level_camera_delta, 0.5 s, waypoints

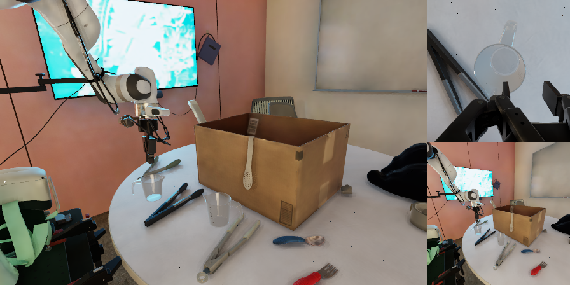R -266 316 840, -3 98 -18, -45 15 88, 44. Camera 460, -1 29 96, 100 5 0

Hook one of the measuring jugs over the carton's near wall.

R487570490500489509499
